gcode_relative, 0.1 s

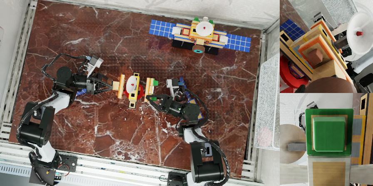R 318 -69 168, 23 97 1, 1 1 -100, 31. L 348 94 170, 1 -100 0, -52 0 86, 51. Camera 126 -62 1361, 17 3 -98, 15 -99 0

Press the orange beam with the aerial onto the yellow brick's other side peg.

T1 G91 G1 X0.8 Y3.7 Z0.1 A0.0 B0.0 C0.0 S0.0
T2 G91 G1 X0.0 Y-2.6 Z-0.2 A-0.1 B0.1 C-0.1 S10.7
